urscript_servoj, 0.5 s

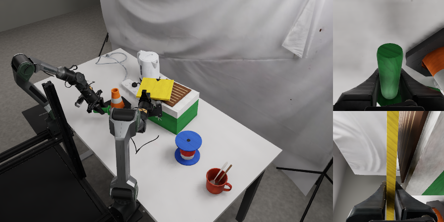R joints 25 111 -48 2 -56 89, 385 33 196, 76 65 -3, -2 -2 -100, 10. L joints -1 74 -24 -40 33 -100, 213 216 80, 30 -36 -88, 77 63 0, 28. Camera -230 -798 1037, 49 55 -68, 75 -67 0
servoj([0.4311, 1.9321, -0.8379, 0.0279, -0.9731, 1.5473]) # right
rq_move(229) # right
servoj([-0.0209, 1.2851, -0.4135, -0.6960, 0.5693, -1.7498]) # left
rq_move(184) # left

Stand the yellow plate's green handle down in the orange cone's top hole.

servoj([0.4324, 1.9241, -0.8375, 0.0271, -0.9889, 1.5359]) # right
rq_move(255) # right
rq_move(214) # left
